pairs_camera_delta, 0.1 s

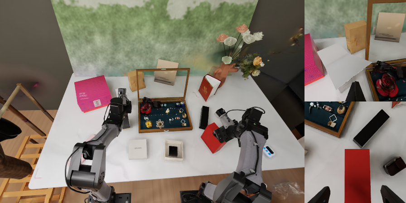R 358 151 771, -13 15 98, 90 -40 18, 77. L -159 -10 880, 9 -52 85, 100 9 -5, 0. Camera 879, 2 -63 -78

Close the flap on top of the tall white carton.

R: position x=+0 y=+0 z=+0 grip=+1 | L: position x=-1 y=-5 z=-2 rotation rx=+1.2 ry=-0.1 rz=+0.1
